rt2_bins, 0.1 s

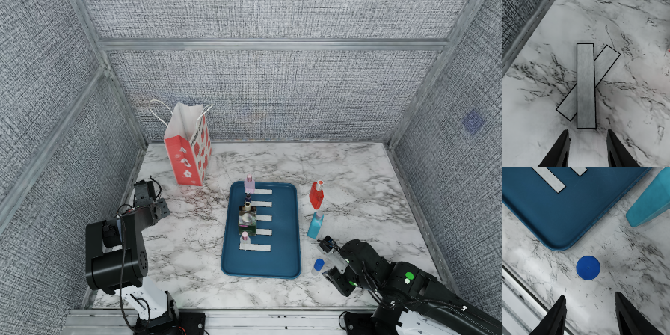R 134 -165 108, 40 36 -84, 68 -73 1, 47. L 368 430 38, 52 27 -81, 47 -88 1, 37. Camera -119 58 896, 63 1 -78, 1 -100 -1

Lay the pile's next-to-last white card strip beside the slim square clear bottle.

0 129 129 126 128 128 128 127 128 128 128 128 128 128 157
